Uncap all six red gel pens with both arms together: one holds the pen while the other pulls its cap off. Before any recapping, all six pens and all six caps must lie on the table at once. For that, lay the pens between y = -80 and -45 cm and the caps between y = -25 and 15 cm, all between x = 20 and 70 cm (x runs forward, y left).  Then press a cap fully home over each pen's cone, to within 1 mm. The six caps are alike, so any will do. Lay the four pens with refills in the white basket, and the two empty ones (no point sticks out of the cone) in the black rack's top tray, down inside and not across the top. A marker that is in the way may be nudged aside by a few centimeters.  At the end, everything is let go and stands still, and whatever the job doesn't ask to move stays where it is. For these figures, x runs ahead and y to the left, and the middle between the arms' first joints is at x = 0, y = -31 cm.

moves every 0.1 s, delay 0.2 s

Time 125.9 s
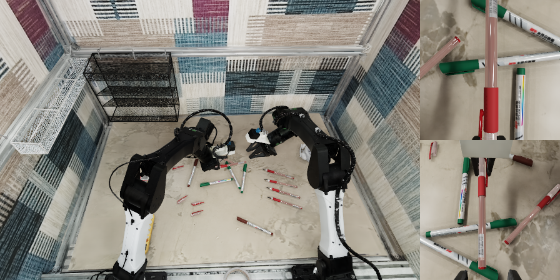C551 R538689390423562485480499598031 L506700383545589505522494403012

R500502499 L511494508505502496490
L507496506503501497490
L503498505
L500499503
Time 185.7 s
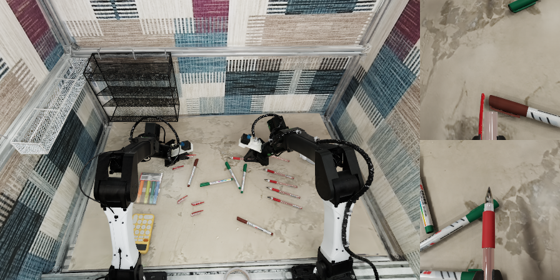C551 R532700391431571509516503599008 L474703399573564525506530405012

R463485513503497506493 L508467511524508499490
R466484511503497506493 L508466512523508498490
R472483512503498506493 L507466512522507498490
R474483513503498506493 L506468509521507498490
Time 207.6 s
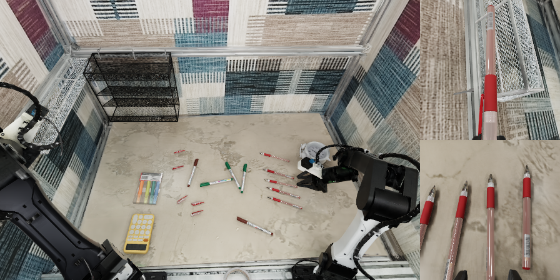C551 R585701366428567519526500597031 L381602339451554568566574488012

L499496501
L499497501
L500498501
hold
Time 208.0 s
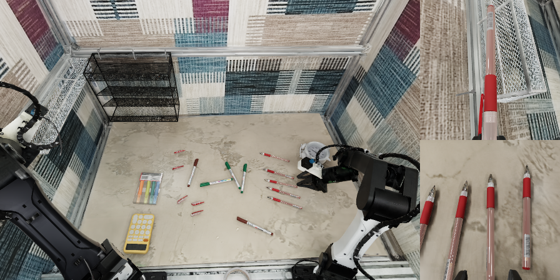C551 R585701366428567519526500597031 L381601339451553569565575489012

hold
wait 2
L495504502496501499490
L490508503492501499490
L481516506485503499490
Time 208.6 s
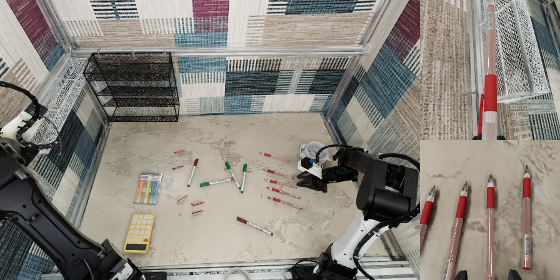C551 R585701366428567519526500597031 L380600339450553569565575489012

L476526506478504498490
L479530504478503498490
L485532500479501498490
L496529500483500497490
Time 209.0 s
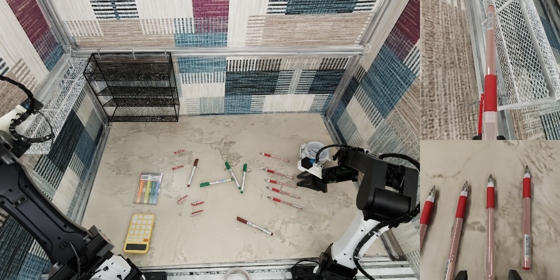C551 R585701366428567519526500597031 L372602345453560565563575477012

L500520505488499499490
L503516515493500499490
L502517520495499499490
L498516523498498498490
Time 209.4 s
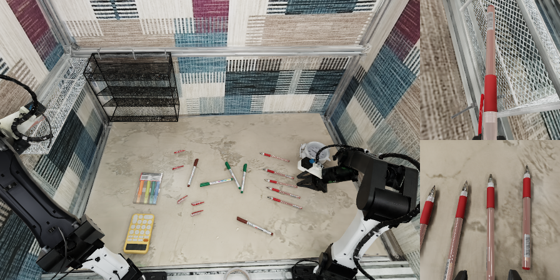C551 R585701366428567519526500597031 L371608348454567558563571468012

L495516526499496498490
L494513519500496498490
L495511517500496498490
L495510514500496498490
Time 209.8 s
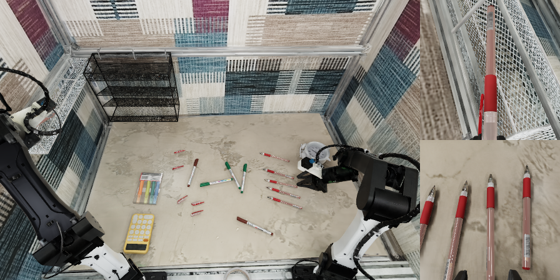C551 R585701366428567519526500597031 L372611355455568558562571466012

L496509515500497499490
L497509512500497499490
L497508509500497499490
L498509508500497499490
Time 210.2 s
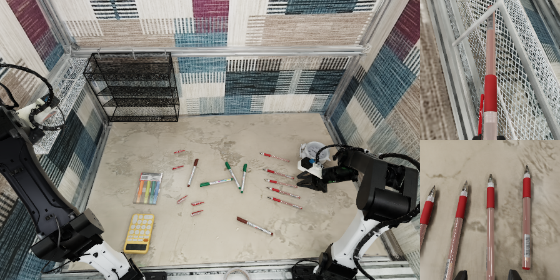C551 R585701366428567519526500597031 L371612359455567559563571468012

L498509509500497499490
L498509510499497498490
L498507509500497499490
L498507508
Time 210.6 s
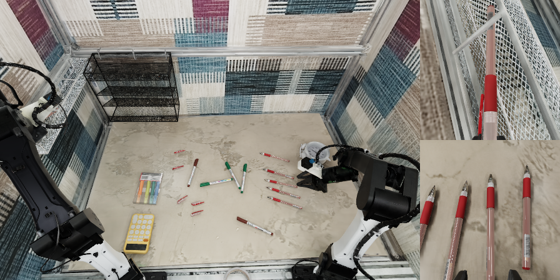C551 R585701366428567519526500597031 L371613362454566559563571469012

L499506505
L499506502
L499506500499498498490
L499506500498498498490
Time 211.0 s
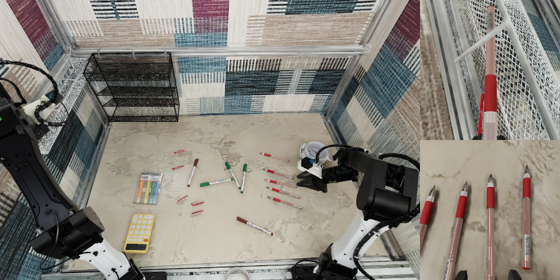C551 R585701366428567519526500597031 L370614364454566560563572470012

L500506500
L500506500
L501504499
L501503498
